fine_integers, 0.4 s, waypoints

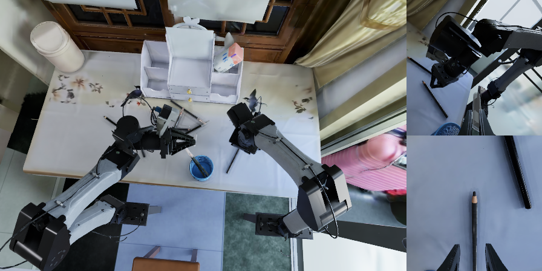R 286 -135 59, 8 -1 -100, -40 -92 -2, 30. L 233 48 241, 8 -99 -7, -73 -11 68, 10. Camera 51 0 885, 30 2 -95, 8 -100 0
28604,-13473,5880,-30684,6424,-1312,2999,23255,4758,24132,15733,-6143,6890,955

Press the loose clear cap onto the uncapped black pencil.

29586,-13197,5880,-30442,6204,-1711,3000,23246,4761,24123,15767,-6172,6832,416
